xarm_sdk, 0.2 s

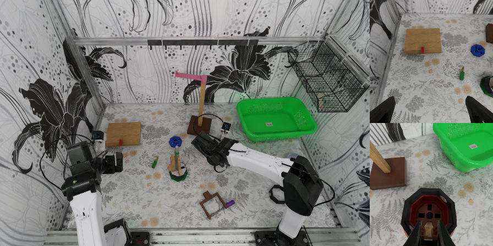R 348 -95 158, 70 -31 -64, -40 -91 0, 23. L 245 357 240, 74 0 -67, 0 -100 0, 91. Camera -143 68 919, 63 0 -78, -1 -100 0
right.set_servo_cartesian([347.8, -94.7, 157.8, -179.8, -50.0, -24.1])
right.set_gripper_position(211)
left.set_servo_cartesian([245.5, 357.1, 240.4, 179.9, -47.7, -0.1])
left.set_gripper_position(848)

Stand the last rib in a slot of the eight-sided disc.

right.set_servo_cartesian([347.8, -93.3, 156.4, -179.6, -49.7, -24.1])
right.set_gripper_position(213)
left.set_servo_cartesian([245.4, 357.3, 240.4, 180.0, -47.7, -0.1])
left.set_gripper_position(844)
